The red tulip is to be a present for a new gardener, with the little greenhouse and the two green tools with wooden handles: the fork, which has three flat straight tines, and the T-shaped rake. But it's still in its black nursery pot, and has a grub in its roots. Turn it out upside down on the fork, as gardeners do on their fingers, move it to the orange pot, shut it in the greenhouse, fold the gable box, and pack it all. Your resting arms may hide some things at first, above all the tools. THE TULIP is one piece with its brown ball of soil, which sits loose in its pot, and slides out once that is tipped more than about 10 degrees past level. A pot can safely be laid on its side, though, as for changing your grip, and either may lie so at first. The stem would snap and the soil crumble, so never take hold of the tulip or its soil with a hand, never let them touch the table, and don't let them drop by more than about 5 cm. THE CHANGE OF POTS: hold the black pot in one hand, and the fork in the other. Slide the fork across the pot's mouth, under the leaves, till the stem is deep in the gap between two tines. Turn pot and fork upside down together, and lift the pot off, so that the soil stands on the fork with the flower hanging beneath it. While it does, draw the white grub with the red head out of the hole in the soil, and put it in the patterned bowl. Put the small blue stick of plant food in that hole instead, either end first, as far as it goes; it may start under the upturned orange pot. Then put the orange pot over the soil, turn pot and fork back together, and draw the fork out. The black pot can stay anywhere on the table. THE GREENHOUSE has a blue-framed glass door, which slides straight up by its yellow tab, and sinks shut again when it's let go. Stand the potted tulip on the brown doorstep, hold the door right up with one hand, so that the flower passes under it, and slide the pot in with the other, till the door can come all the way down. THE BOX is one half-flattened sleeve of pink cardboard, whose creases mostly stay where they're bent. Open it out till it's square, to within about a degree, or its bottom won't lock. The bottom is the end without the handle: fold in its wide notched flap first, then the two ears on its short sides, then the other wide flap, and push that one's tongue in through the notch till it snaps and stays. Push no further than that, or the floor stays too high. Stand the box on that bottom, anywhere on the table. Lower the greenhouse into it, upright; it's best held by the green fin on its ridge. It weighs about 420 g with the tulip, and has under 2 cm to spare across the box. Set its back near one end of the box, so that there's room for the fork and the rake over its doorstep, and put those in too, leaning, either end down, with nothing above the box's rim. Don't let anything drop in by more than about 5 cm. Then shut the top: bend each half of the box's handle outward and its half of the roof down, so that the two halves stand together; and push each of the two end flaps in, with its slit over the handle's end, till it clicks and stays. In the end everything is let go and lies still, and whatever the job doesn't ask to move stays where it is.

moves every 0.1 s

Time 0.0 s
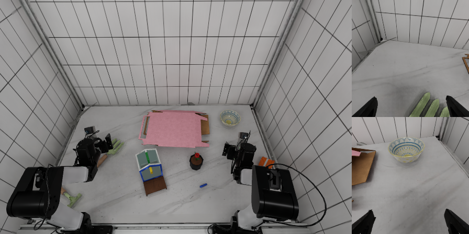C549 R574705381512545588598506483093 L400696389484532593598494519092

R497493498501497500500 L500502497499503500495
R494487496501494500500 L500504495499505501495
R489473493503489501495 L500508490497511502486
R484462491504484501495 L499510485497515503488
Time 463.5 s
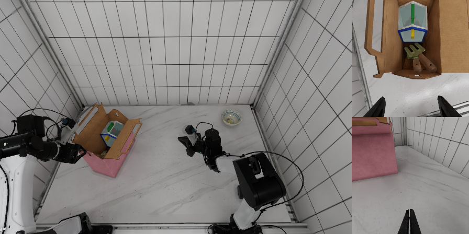C549 R500688379421526555557500582000 L400658345513586550596500474073

R472488504505506507500 L496495497502504500516
R464487501505506508500 L493494497502503500509
R473489501505505507500 L496494497502503499500
R474484505506506508500 L499493498502503499506
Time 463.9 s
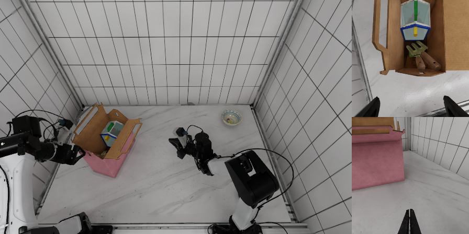C549 R489688377419521555556501583000 L398659345514586549596500474086

R472481507507506509500 L501492498503503499506
R464479506507506510500 L500491499503503500500
R471479505507504508500 L500491499503503500500
R472476506507505509500 L501491499503502500500
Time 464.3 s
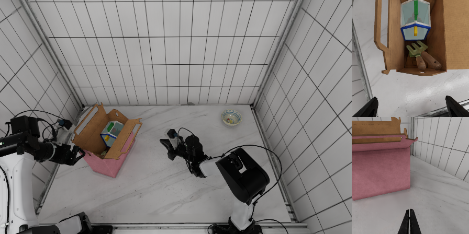C549 R479686375418516555556501583000 L397659345514586549596500473090

R470476507507506510500 L502491499503502499500
R463476507507506511500 L502492499503502499500
R456479505507505510500 L502491499503502499500
R458479508506505509500 L503492499502502500500
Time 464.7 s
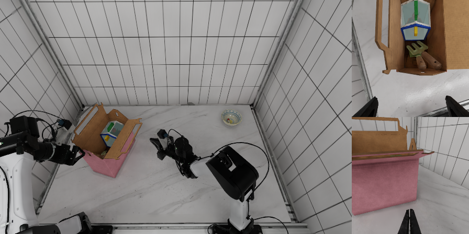C549 R466683375418509556556500583000 L397658345514586549596500472090

R469480511505506508500 L503492499502502500500
R469483515504506507500 L503492499502502500500
R467488517503506506500 L502492498
R474491515502505505500 L502492499503502500500
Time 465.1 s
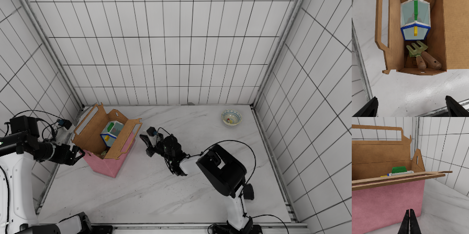C549 R454679378418503557557500582000 L397658345514586549596500472090

R475493512501505503500 L502492499503502500500
R476492512499505502500 L503492499503502500500
R474484514499504502500 L503492499503502500500
R477481511499504501500 L503492499503502500500
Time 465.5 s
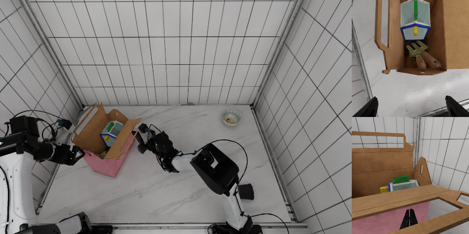C549 R446675381418500558558499582000 L397658345514586549596500472090

R481480510499504501500 L503492499503502500500
R483481509498504500500 L503492499503502500500
R479482510498504500500 L503492499
R476484510498503500500 L502493499
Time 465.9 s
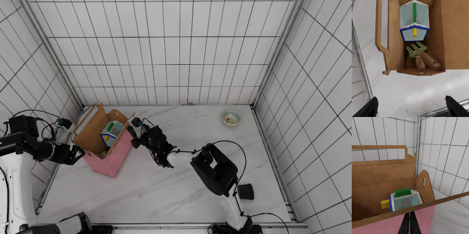C549 R440667383419500558558499581000 L397657345515585550596500471090

R474491511498503500500 L501496498
R475498510498503500500 L501498498
R479503509498503500500
R483506508498503500500
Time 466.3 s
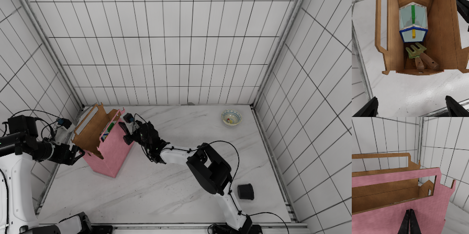C549 R433665385419500558558499581000 L398657345515585551595500470090

R485506507498503500500
R487506506499503500500
R488506506499503501500
R489505505499503501500
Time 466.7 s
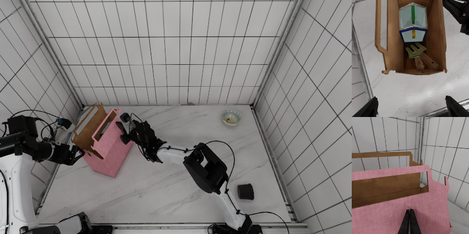C549 R429666386419501558558499581000 L398656345515585551595501470090

R489505505499503501500
R489505505499503501500
R491505504499503501500
R493504503499503501500
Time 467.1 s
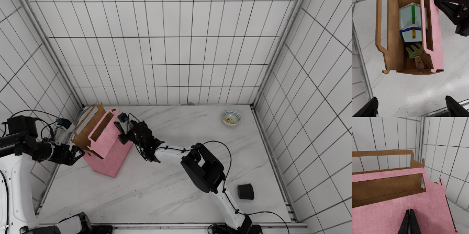C549 R427667387419501559559499581000 L398656345515585551596501470090

R496503503
R496502503
R496502502
R496502502
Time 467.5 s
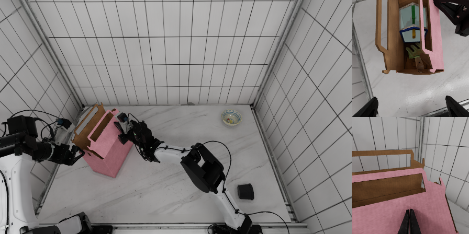C549 R427667387419502559559500581000 L398656345515585551596501470090

R497502502
R497502502
R497502502
R496502502
R497502502
R497502502
R498501502
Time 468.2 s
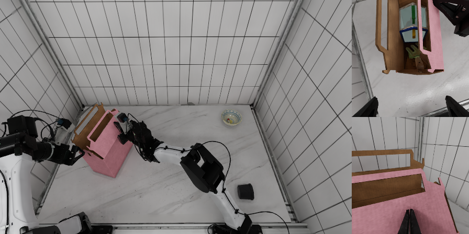C549 R427667387420502560560500580000 L398656345515585551596501470090

R498501502
R498501502
R497501502
R497501502
R498501501
hold
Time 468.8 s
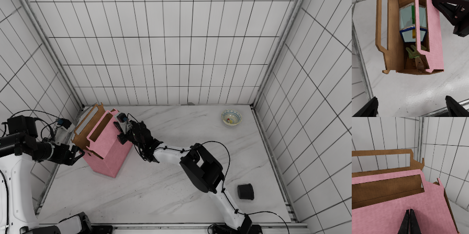C549 R426667388420502560560500580000 L398656345515585551596501470090

hold
hold
hold
hold
hold
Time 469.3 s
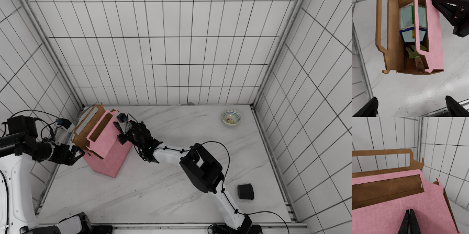C549 R426667388420502561561501580000 L398656345515585551596501470090

hold
hold
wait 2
L499500507499499501500
L498499513499499503500
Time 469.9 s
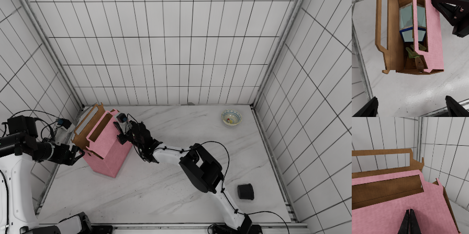C549 R426667388421501561561501579000 L398657345515585550596500471090

L500500523497499503500
L501499531497499504500
L502498538497498505500
L502499540497497506500
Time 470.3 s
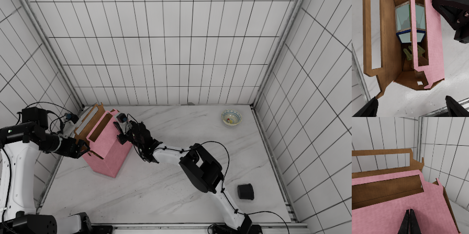C549 R426667388421501561561501579000 L401659352516589543595498469090

L502501537496497506500
L502502534496496506500
L501503530495496506500
L501503528495497506500
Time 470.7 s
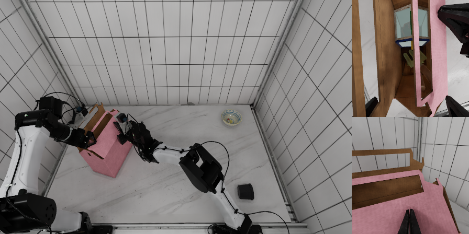C549 R426667388421501561561501579000 L403661362514592537595498469090

L501503527496497505500
L502504524496497505500
L502503523498498505500
L502501523500498504500
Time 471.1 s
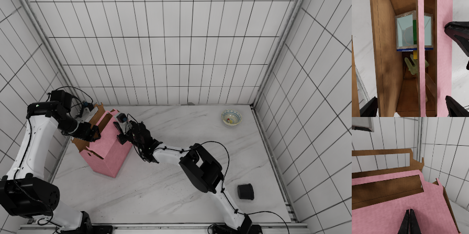C549 R426667388421501561561501579000 L405664369511594533595499470090

L503501521500498504500
L504500519499498504500
L508500517499499504495
L509500514499499504495
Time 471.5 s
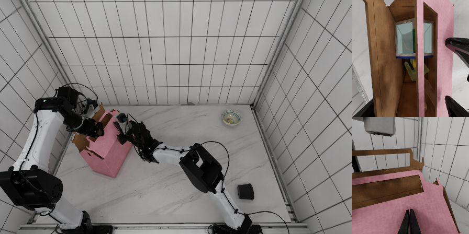C549 R426667388421501561561501579000 L407665373510594531596499470088

L509501509498499503492
L509501508498499503492
L508506507498499503492
L508510506498499503492
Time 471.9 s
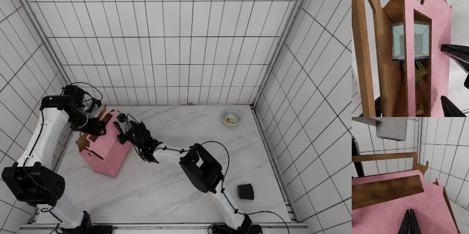C549 R426667388421501561561501579000 L410666374509595529596500471077

L507510505499499503492
L506510505499499502492
L505508504500499502492
L505506504500500502492
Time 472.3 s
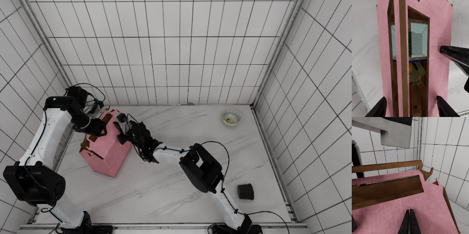C549 R426667388421501561561501579000 L411667375508596528596500472065

L506508503500500502492
L506508502499500502492
L504511503499501502492
L502513503498501502492
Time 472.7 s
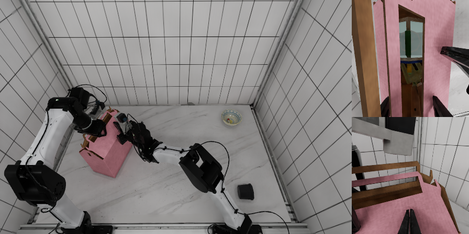C549 R426667388421501561561501579000 L412669375507596528596501472053

L501515504498501502492
L500515504497501502492
L500515504497501502492
L501515503497501502492
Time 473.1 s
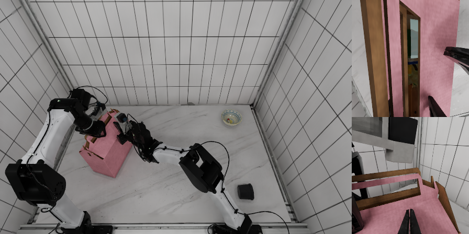C549 R426667388421501561561501579000 L412671375507596527596501472042

L501516503497501502492
L502516503497501503492
L502516503497501503492
L502515503497501503492
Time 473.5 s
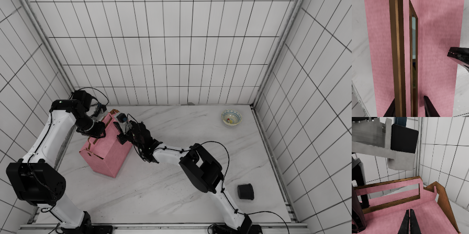C549 R426667388421501561561501579000 L412673375507596526596500472031

L502515503497501503492
L501515503496501503492
L501514503497501503492
L500513503497501503492
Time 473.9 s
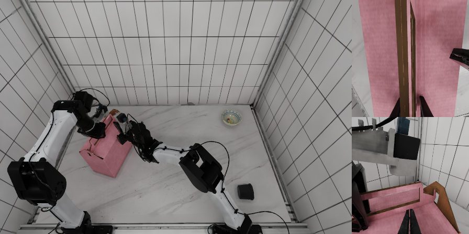C549 R426667388421501561561501579000 L412675375507597525596500471019

L500507502498501501492
L500502502498501500492
L500502502498501500494
L500502502499501501495
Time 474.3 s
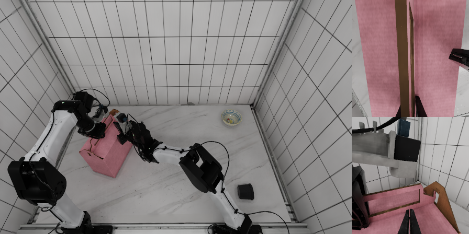C549 R426667388421501561561501579000 L413675375508597524596499471008

L500502502499501501495
L500502502499501501495
L500502502499500501495
L500501502499500501495
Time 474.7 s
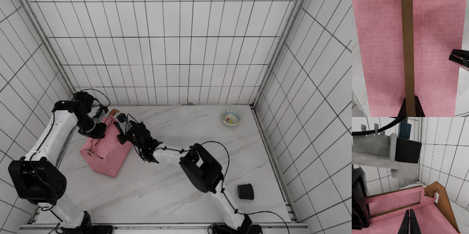C549 R426667388421501561561501579000 L413676375508597524596499471006

L500500502499500502506
L500500502
L500500502
L499500502
L499500502
L498500502
L498500502
R504500501499499499500 L498500502
R508500502499497497500 L499500502
R518499503497495494500 L499500502
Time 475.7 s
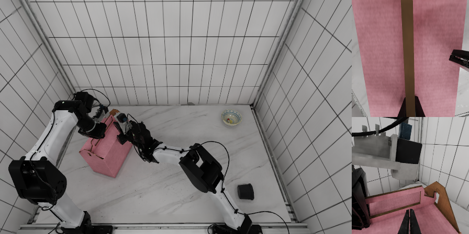C549 R426668388420502560560501580000 L413676375508597523596499471006

R526499503494492491500 L498500502
R534497509493491489500 L498500502
R535491512494490490500 L498500502
R527492518496491492500 L499500502
